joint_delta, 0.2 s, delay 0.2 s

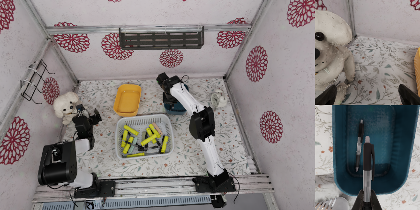R joints 28 135 131 -76 16 28, 461 -124 122, 27 -19 -94, -7 -98 18, 9. L joints 7 87 26 45 -9 -4, 395 383 130, 91 27 -30, 29 -96 1, 92. Camera -113 1 951, 55 -3 -83, -4 -100 1

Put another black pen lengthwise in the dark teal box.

R413546500626553406491
